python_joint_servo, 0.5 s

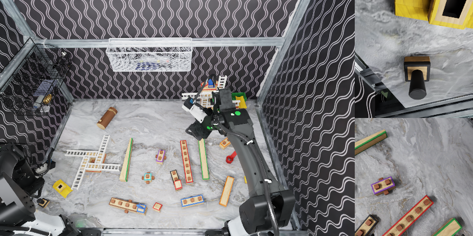R joints 11 87 91 -58 -28 -36, 360 -159 280, 41 56 -72, 82 -58 2, 70. L joints 46 88 61 -69 -12 63, 152 481 95, -23 10 -97, -38 -92 0, 33. Camera -101 -108 914, 62 1 -79, 1 -100 -1
right.servo_j([0.192, 1.523, 1.594, -1.010, -0.486, -0.621])
right.gripper.move(0.070)
left.servo_j([0.811, 1.541, 1.064, -1.212, -0.212, 1.091])
left.gripper.move(0.033)

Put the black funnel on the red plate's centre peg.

left.servo_j([0.822, 1.552, 1.030, -1.170, -0.218, 1.102])
left.gripper.move(0.034)
